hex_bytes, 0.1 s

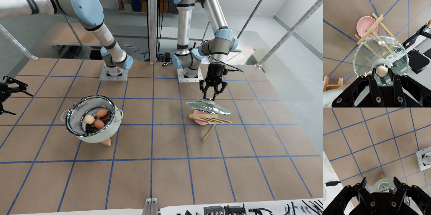R -568 445 254, 3 99 10, 31 -10 95, 88. L 291 492 358, -8 71 -70, 75 -42 -51, 47. Camera 807, 5 86 50, 100 -6 0

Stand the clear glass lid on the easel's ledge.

8008008008008008000018768148927BD7E87C4EB5
